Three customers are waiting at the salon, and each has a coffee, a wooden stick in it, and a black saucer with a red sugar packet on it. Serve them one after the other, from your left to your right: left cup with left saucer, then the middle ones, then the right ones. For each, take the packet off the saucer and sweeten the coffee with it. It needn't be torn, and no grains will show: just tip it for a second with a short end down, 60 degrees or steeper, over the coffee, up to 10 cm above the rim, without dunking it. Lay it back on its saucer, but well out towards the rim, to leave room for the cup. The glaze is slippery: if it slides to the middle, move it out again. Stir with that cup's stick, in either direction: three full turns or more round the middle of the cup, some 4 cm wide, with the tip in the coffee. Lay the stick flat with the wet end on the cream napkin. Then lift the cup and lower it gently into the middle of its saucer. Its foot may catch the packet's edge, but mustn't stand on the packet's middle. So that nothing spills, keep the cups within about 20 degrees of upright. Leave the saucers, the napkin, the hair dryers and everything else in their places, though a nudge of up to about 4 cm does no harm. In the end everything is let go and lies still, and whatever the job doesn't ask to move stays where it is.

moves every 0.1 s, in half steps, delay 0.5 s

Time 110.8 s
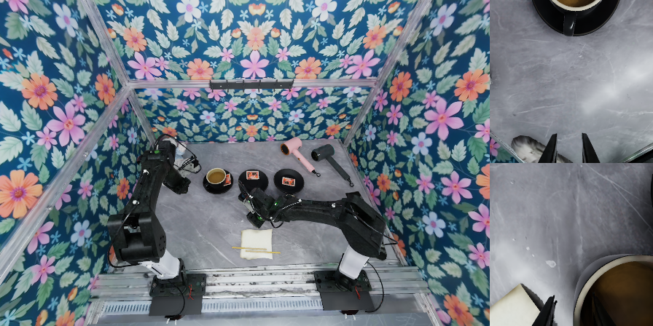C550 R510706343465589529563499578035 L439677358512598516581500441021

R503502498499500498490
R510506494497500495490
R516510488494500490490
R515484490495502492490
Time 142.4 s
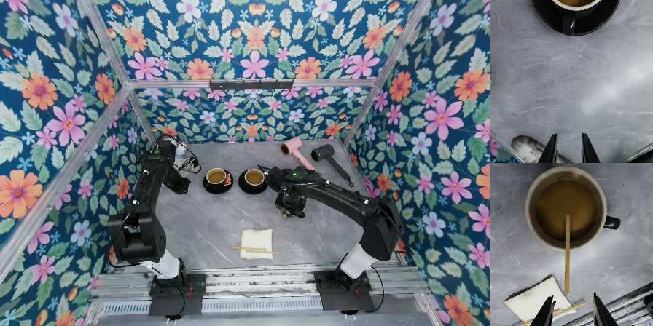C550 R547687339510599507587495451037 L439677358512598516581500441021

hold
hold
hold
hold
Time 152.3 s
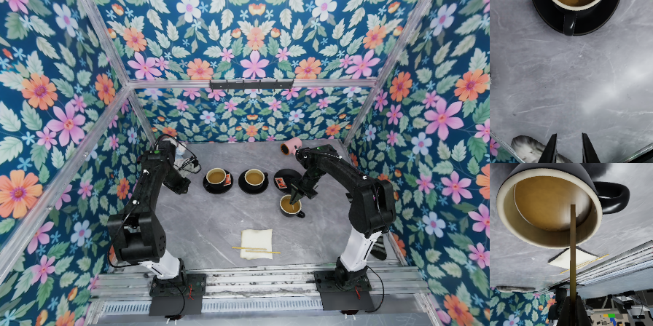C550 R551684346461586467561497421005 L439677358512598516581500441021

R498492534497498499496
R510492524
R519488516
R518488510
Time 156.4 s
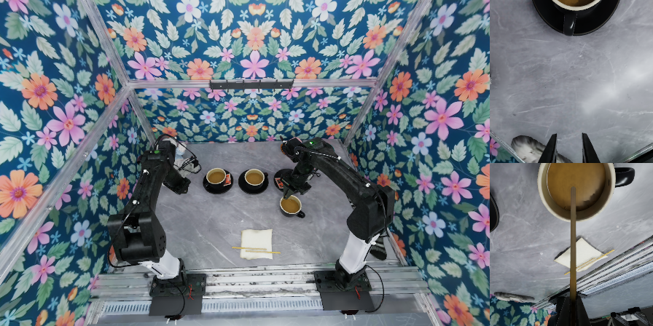C550 R542672346475595480564501423005 L439677358512598516581500441021

R486508485543460504496
R484510489544460506496
R483514492545460505496
R482516490545460505496
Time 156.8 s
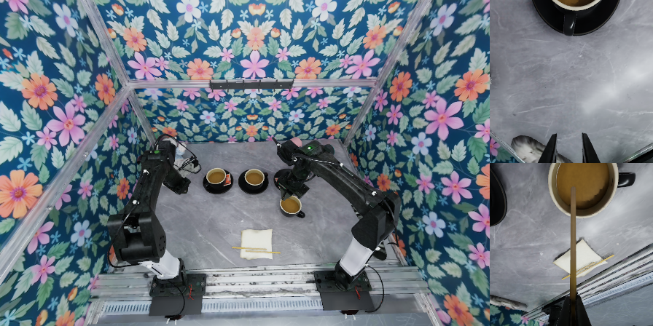C550 R541670343480598491570507428005 L439677358512598516581500441021

R480514491548460505496
R478514495548460505496
R478514495550460504496
R476516496550460504496
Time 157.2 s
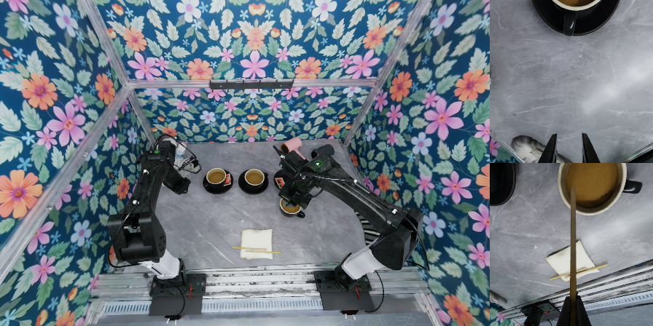C550 R541670336479598504581520445005 L439677358512598516581500441021

R475518494550460504496
R476520496549462503496
R476520496549462503496
R474522495548460501496
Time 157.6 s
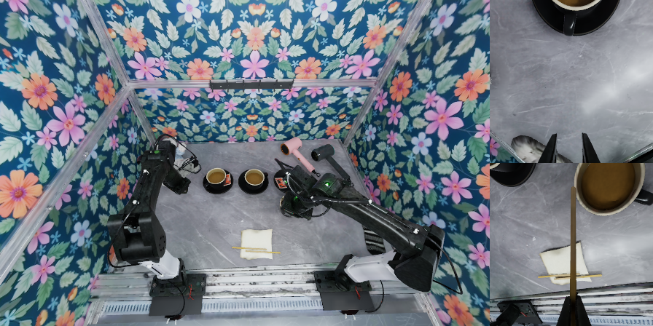C550 R541672329474595519591531471005 L439677358512598516581500441021

R474522495548458501496
R474524495547456499496
R474526495544456499496
R472528494543454497496
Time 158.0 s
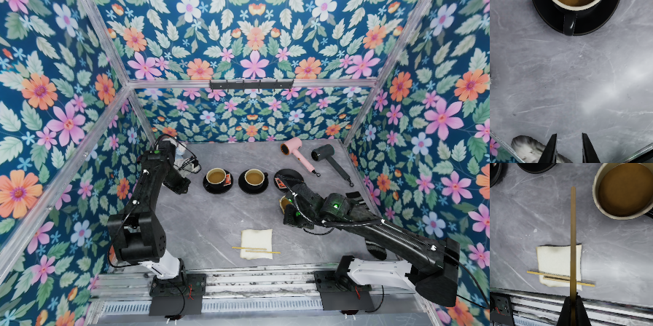C550 R541676324469590530594534495005 L439677358512598516581500441021

R472528494540454496496
R472530494539452495496
R474530495536452494496
R472532496533450493496
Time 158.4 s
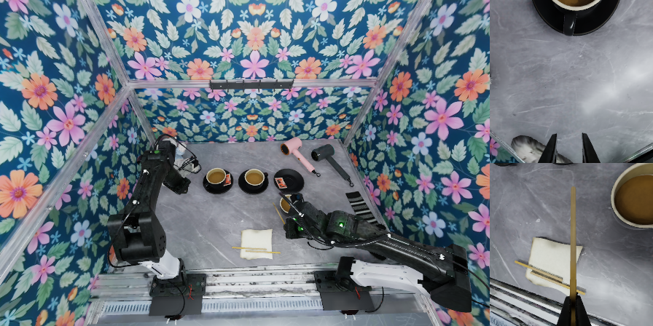C550 R541681320463585538593530522005 L439677358512598516581500441021

R472534496531448493496
R471534495525444491496
R471536492521442492496
R470536490516440492496
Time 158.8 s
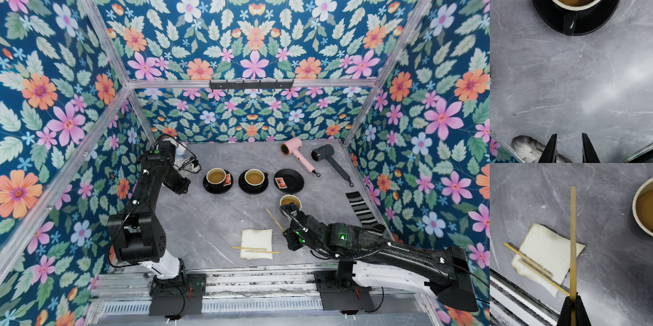C550 R540688316458581540585520548005 L439677358512598516581500441021

R473542491513440490496
R470542490507438493496
R469540489502436496496
R470540493501446502496
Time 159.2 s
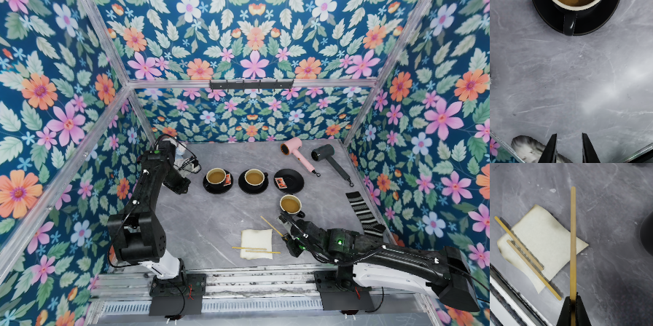C550 R540694315455581538572507569005 L439677358512598516581500441021

R470536497503458508496
R473528498502470511496
R476522499502480515496
R478518499503486517496
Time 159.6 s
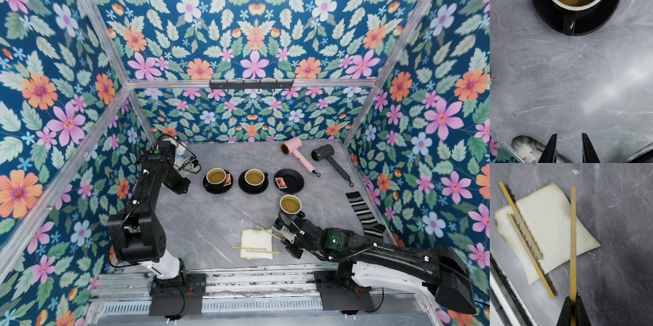C550 R540701314454584529552499586005 L439677358512598516581500441021

R483518496503490517496
R485512498504492514496
R483508499503494512496
R484508501503496512496
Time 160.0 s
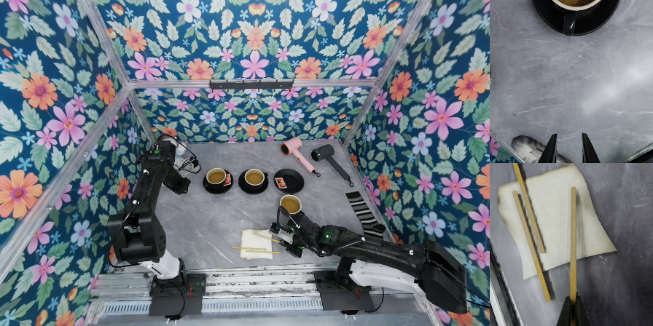C550 R539707314452585520536499593005 L439677358512598516581500441021

R489512497500498512496
R491516496499498510496
R489510497498496508496
R486504500501496509496
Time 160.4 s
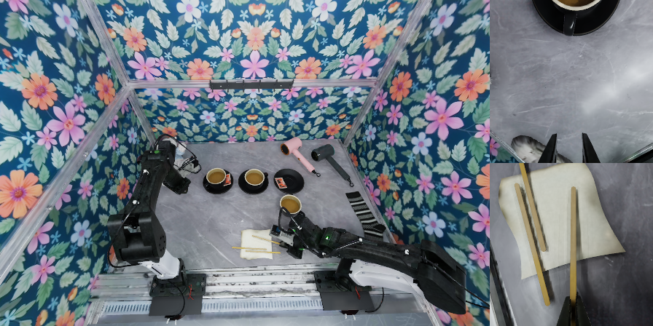C550 R539710314449584519533499594005 L439677358512598516581500441021

R486502500500496507496
R486502497500496507496
R486502497500496507496
R486502497500498507496
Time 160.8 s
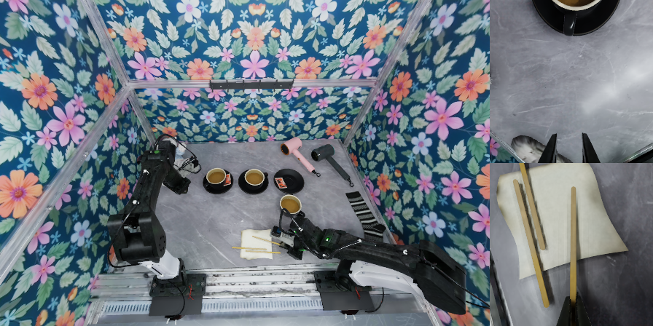C550 R540711313448583519533499594005 L439677358512598516581500441021

R489504497500498507496
R492502498
R493498500
R496498500
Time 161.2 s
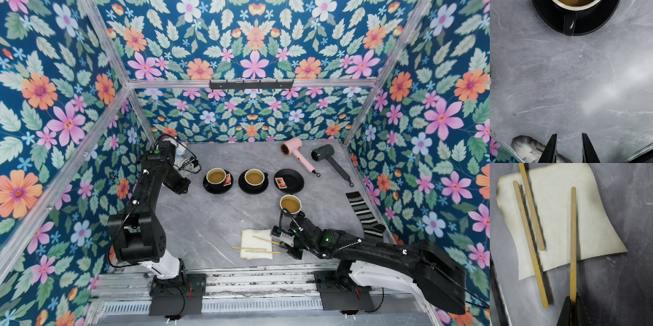C550 R539711314447583519533499594005 L439677358512598516581500441021

hold
hold
hold
hold
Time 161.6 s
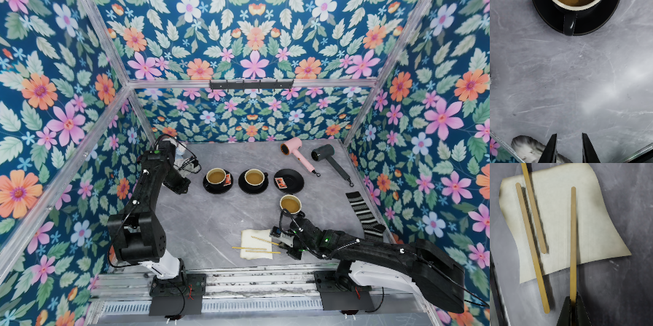C550 R538712313445582519532500595005 L439677358512598516581500441021

R510508494496500493518
R517514489494500490518
R523502488492502486514
R525486487491502482500
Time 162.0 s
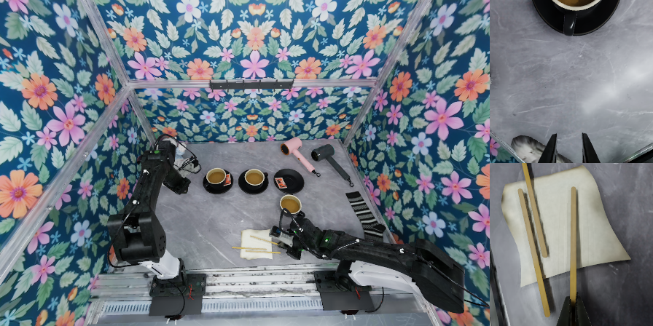C550 R538712314444581519532500595005 L439677358512598516581500441021

R517460494493502481500
R505434504494502480500
R511432507495504477508
R528440504493506474508
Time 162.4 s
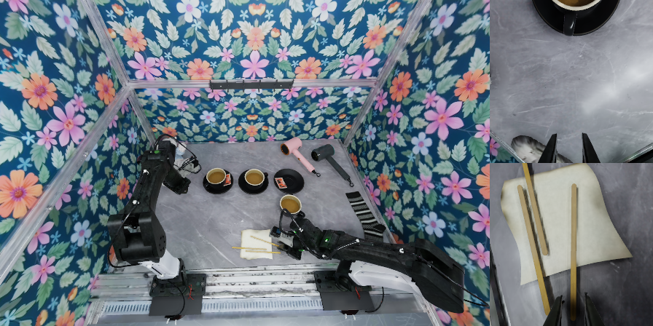C550 R538712313445582518532501595021 L439677358512598516581500441021

R556460517491512470515
R572468535491518470511
R575472548492520472506
R576478549492520472510
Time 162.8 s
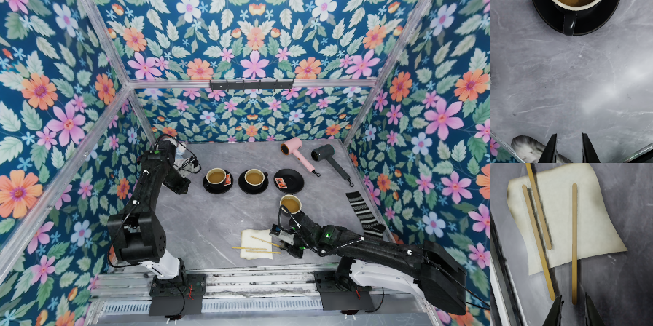C550 R539706313450585515532502595024 L439677358512598516581500441021

R576482549491518475510
R578484553491520475505
R559486534493512478500
R554486534493510481500
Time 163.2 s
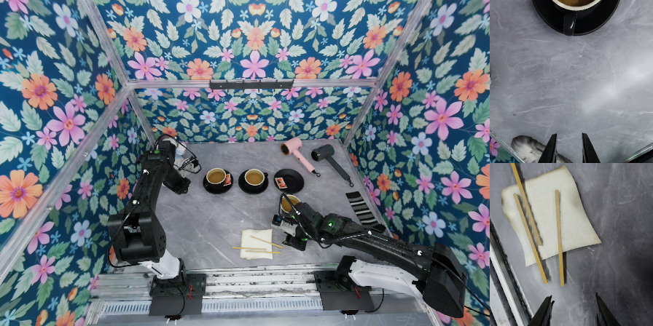C550 R543698318459590516540502592040 L439677358512598516581500441021

R556486536491512482500
R557486542491514482500
R550486535492512484500
R540488522494508487500
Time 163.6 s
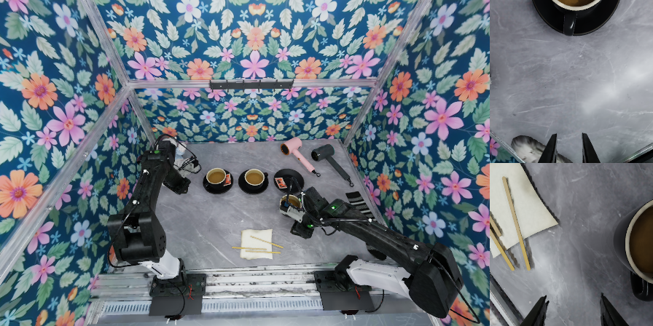C550 R554696328470594517554502584050 L439677358512598516581500441021

R535488518495506489500
R530488514495504489500
R526486515496504490500
R522486512496502490500
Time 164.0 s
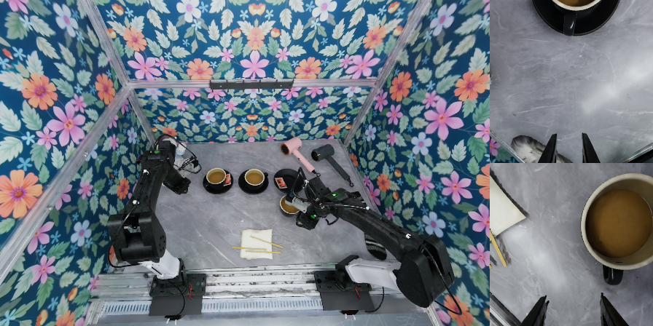C550 R561695335477596515561502579050 L439677358512598516581500441021

R524486511496504490500
R524488511496502490500
R524488511496504490500
R520490506497502492500
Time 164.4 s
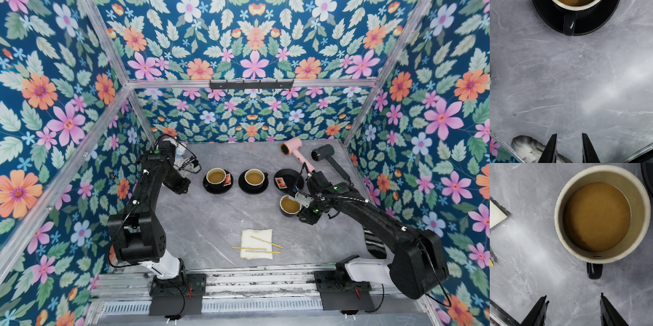C550 R564694338481597514565502576050 L439677358512598516581500441021

R515490502497500492500
R513490499499498494500
R512490497499498494500
R512490497499498494500
